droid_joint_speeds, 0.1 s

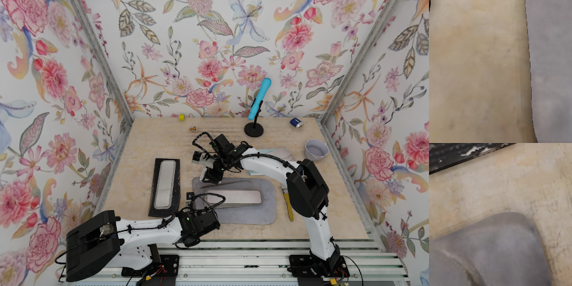R joints 45 123 98 -34 -20 -26, 335 109 92, 10 58 -81, 97 -22 -4, 64. L joints -64 72 27 -34 -35 -65, 170 171 30, 58 11 -80, 9 -99 -8, 39. Camera -124 67 863, 64 1 -77, 0 -100 -1

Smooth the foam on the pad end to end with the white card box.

[0.11, -0.49, -0.86, 0.26, 0.22, 0.10, 0.42, -0.07, 0.30, -0.12, 0.34, -0.03, -0.06, 0.58]
